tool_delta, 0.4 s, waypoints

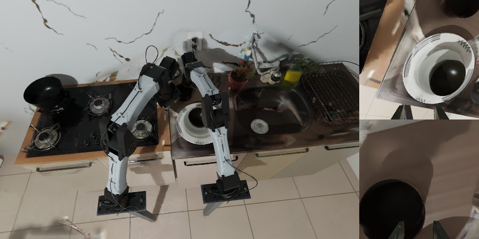R 47 806 730, 4 89 45, 99 3 -14, 33. L -56 692 517, 16 96 21, 82 -25 52, 32. Camera 902, -2 85 53, 100 3 0

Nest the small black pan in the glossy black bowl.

R502503503498501500501 L501499500499501499499
